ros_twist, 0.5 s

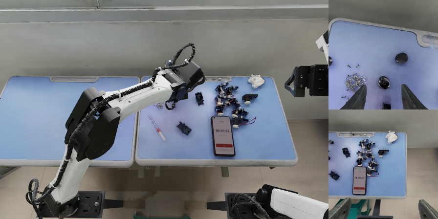R 275 -360 301, 47 -1 -88, -1 -100 1, 94. L 412 -22 44, 52 7 -85, 16 -99 2, 49. Camera 2 -1 703, 45 1 -89, 1 -100 0

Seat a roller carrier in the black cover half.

right_twist: {linear: {x: 0.000, y: 0.000, z: 0.000}, angular: {x: 0.00, y: 0.00, z: 0.00}}
right_gripper: {position: 0.094}
left_twist: {linear: {x: -0.003, y: 0.002, z: -0.031}, angular: {x: 0.00, y: 0.00, z: 0.00}}
left_gripper: {position: 0.048}
